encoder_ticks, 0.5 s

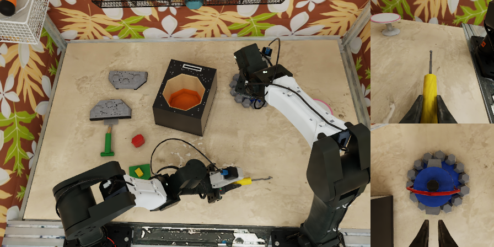R joints 23 113 92 -43 17 38, 459 -167 120, 49 -13 -86, -32 -95 -5, 13. L joints -61 107 34 48 18 6, 163 -106 65, 13 -91 -40, -99 -16 5, 20. Camera 3 0 866, 40 6 -91, 3 -100 -5
2304,3331,3093,1560,2246,2485,13,1352,3265,2436,2596,2258,2119,20

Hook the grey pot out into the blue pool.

2311,3356,3102,1576,2269,2502,12,1308,3430,2388,2883,2324,2159,0
